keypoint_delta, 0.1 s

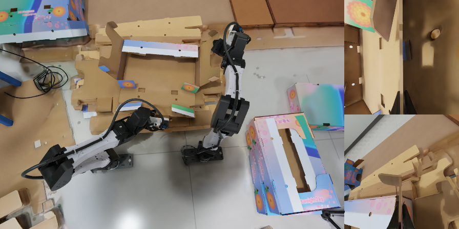R 233 746 669, -27 42 86, 83 56 -1, 3. L -61 889 357, 44 61 66, -7 76 -65, 3. Camera 1017, 3 93 36, 100 -3 0

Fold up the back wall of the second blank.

R471489499522516500517506500 L500500501496499502496506497
